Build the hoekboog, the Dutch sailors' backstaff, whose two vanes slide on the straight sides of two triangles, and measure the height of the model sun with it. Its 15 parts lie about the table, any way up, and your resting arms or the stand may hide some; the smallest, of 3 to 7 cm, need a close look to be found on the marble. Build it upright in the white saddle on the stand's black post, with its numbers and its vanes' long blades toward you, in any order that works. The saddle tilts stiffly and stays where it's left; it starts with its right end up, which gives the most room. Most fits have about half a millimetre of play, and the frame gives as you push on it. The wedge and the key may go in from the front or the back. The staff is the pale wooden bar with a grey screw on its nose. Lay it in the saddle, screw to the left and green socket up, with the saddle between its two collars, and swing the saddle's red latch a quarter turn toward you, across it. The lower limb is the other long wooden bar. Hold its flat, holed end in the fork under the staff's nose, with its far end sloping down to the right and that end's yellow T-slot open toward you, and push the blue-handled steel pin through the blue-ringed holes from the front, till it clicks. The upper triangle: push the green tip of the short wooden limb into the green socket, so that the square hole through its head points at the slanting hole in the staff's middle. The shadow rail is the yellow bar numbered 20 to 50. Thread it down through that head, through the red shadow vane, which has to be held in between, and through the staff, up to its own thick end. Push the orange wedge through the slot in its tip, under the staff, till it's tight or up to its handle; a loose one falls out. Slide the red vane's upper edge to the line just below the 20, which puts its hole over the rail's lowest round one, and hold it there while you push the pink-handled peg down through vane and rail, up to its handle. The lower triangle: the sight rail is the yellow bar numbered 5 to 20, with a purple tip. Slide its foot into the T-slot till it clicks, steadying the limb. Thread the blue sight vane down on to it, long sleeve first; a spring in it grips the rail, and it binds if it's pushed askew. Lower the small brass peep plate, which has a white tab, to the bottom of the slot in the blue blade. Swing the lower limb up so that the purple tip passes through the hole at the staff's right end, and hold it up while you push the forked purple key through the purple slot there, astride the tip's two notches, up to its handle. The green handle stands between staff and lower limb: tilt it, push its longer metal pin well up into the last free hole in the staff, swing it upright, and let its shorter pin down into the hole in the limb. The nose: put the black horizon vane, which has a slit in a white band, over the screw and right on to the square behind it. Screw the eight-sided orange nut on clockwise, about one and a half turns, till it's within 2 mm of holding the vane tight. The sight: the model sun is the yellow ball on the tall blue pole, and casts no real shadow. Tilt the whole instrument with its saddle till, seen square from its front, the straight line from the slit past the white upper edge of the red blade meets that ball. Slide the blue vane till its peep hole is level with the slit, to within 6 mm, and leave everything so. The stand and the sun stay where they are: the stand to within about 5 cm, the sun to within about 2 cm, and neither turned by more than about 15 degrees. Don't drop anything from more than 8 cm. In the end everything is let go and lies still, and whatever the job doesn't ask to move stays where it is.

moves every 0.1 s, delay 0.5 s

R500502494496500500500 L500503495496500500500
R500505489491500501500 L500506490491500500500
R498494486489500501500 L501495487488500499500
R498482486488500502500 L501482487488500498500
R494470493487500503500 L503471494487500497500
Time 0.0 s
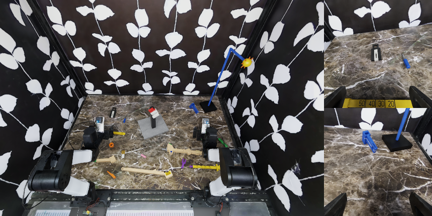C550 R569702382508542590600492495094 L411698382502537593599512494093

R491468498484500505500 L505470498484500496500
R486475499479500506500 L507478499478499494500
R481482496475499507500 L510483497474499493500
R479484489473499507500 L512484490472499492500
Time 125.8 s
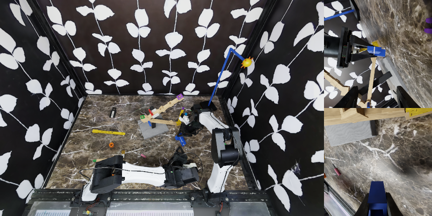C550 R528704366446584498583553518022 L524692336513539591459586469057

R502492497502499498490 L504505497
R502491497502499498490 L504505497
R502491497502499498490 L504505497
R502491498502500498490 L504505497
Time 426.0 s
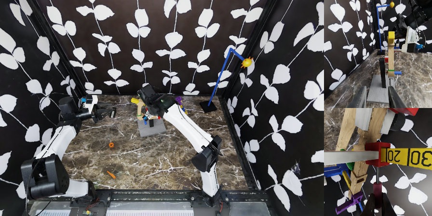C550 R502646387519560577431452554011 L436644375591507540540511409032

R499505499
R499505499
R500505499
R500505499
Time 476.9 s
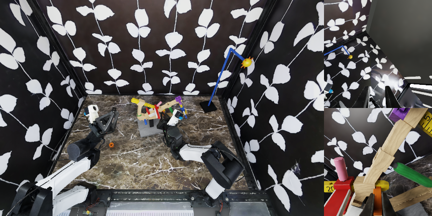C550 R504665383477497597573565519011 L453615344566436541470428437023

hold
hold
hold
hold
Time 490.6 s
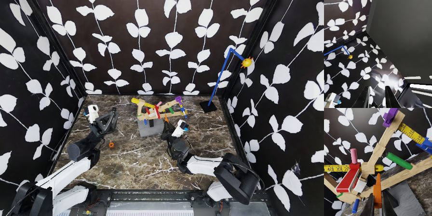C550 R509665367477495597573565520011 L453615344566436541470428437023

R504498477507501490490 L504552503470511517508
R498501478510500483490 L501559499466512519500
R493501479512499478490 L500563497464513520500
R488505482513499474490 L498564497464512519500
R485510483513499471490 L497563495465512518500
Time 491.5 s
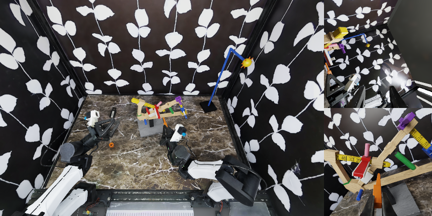C550 R506664360472489596582550529011 L451629343579465549482409463036

R480518482514496466490 L496530487483508512500
R480518483514496466490 L496528487484507511500
R480516483514495467490 L496526486486507511500
R479516483514495467490 L497528486485507510500
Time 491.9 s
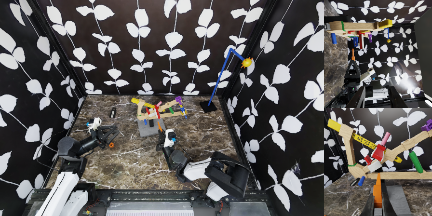C550 R499668355465488593591518536011 L449645342586493551495400494036

R478516483514494466490 L496529485484507511500
R475517483515494464490 L496528484484508511500
R473519482516494461490 L494530483482508514500
R471524481516493458490 L492534482479508516500
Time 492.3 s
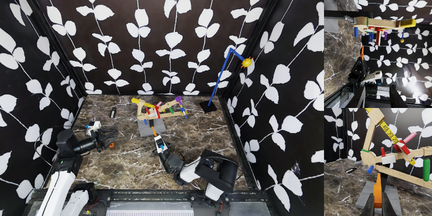C550 R492673351457489590590482540011 L446652340587511548507401510036

R472527481516493455490 L488540483475508519500
R472529482517493454490 L485545483471508521500
R473530481517493454490 L484548484469508522500
R474532481517493453490 L483549484467508522500
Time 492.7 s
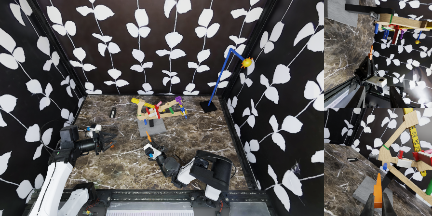C550 R485677346449492586576448540011 L445661338587528540519405526036

R476532481517493453490 L485545486469508520500
R477531482517494454490 L488540487471508517500
R478531483517495454490 L494528490479506512500
R480531484516495455490 L498517493484504507500
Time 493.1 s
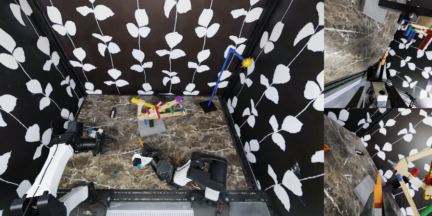C550 R474682340441500581545417533011 L441673337582552523537420547036

R482528485516496457490 L500506494490503503500
R485527486515496459490 L500500495493501501500
R486525487514497464490 L501498494494500500500
R488522488512497468490 L502497493494500500500
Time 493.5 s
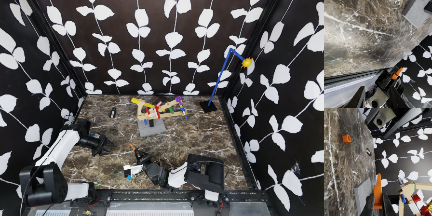C550 R464688333436512576505402519011 L437688335571571500554446564036

R491516491509498477490 L502497493494500499500
R493510493506499485490 L502497493494500499500
R498509496503501491490 L502497494495500499500
R502508498502502494490 L502498495496500499500
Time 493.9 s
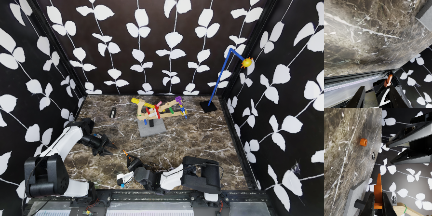C550 R455693328437523574469405503011 L436692335567574493559453566036

R504508500501502495490 L502499497
R505508500501502496490
R504507500500502497490
R504507500500502497490
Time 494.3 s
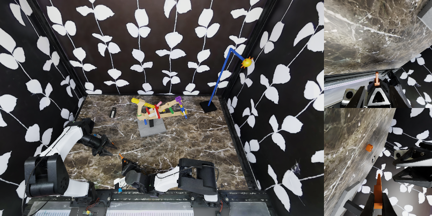C550 R449695325438528573452413493011 L436691334567574491559454567036

R504506500500502497490
R503504499
R502502500
hold
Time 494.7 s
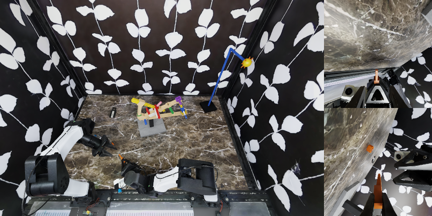C550 R449695324439529573450414492011 L436691333567573489559456568036

hold
hold
hold
L500498499501501499500
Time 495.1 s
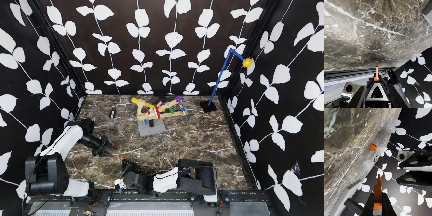C550 R450697324441530575447415492011 L436691333567573489559456568036

L500497497502503498500
L500498497503503498500
L501499498503502498500
L504503499503501498500
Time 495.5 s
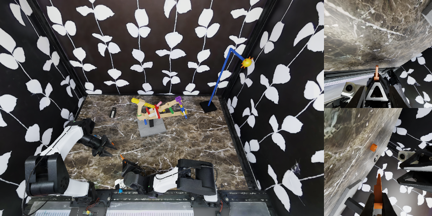C550 R450697324441530575447415493011 L437691333567573489559456568036

L507507500
L509511499
L510513498
L510513498
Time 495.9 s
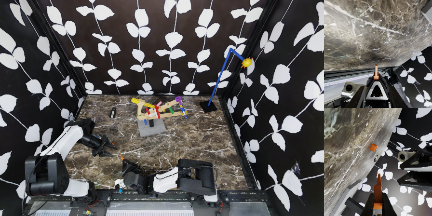C550 R450697324441530575447415493011 L437691333568572489559455567036

L510512499
L510512500502498500500
L509511500502498500500
L506508500502498500500
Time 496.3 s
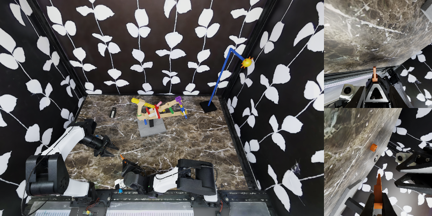C550 R450697324441530575447415493011 L439692333569572489559453566036

L505507500502498500500
L505506499
L506507497
L504505498
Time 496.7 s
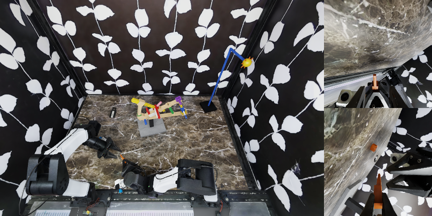C550 R450697324441530575447415493011 L442696332569571488560454566036

L503505497502500500500
L502505495501501500500
L502504494
L501503495
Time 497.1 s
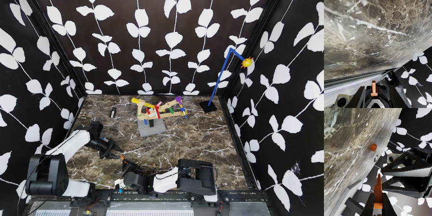C550 R450697324441530575447415493011 L444698332569572488559454566036

L500503497
L499503497
L499503497
L499503497
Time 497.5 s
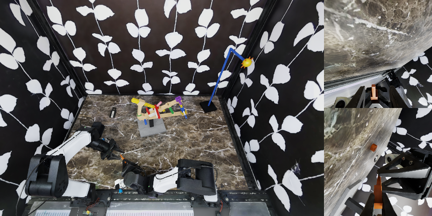C550 R450697324441530575447415493011 L446699332569572488559454566036

L499502498
hold
hold
hold
L500500500500500500464
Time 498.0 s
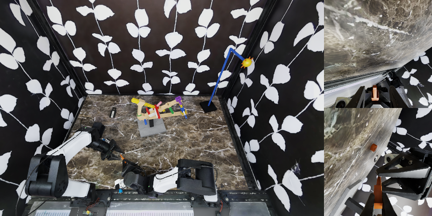C550 R450697324441530575447415493011 L446700331569572487560454566036

L500500500500500500464
L500500500500500500486
hold
hold
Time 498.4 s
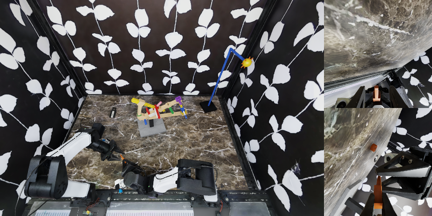C550 R450697324441530575447415493011 L446700331569572488560454566036

hold
hold
hold
hold
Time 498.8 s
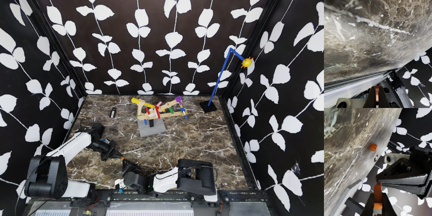C550 R450697325441530575447415493011 L446700331569572488560454565004

hold
hold
hold
R500500500499500501519
R500500500499500501519
R500500500500500501515
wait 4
R501502500
R501502500
